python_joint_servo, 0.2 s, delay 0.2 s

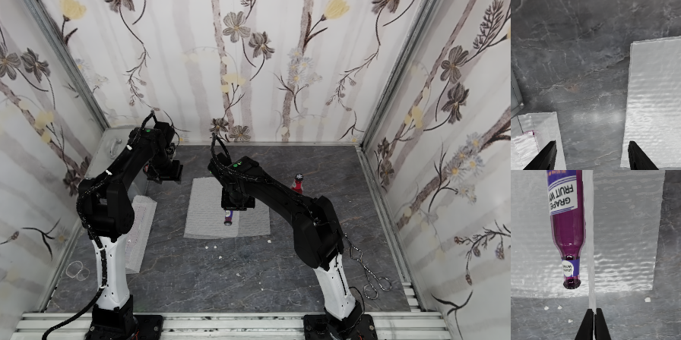R joints 43 120 110 -70 7 43, 336 -10 126, 20 3 -98, 0 -100 -3, 4. L joints -7 127 118 -75 1 -8, 455 247 109, 10 0 -99, -1 -100 0, 66. Camera -125 -56 883, 63 -1 -77, 0 -100 1
right.servo_j([0.752, 2.096, 1.917, -1.218, 0.121, 0.755])
right.gripper.move(0.004)
left.servo_j([-0.126, 2.221, 2.067, -1.311, 0.015, -0.134])
left.gripper.move(0.066)

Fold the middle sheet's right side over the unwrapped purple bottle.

right.servo_j([0.819, 2.254, 2.184, -1.363, 0.153, 0.854])
right.gripper.move(0.000)
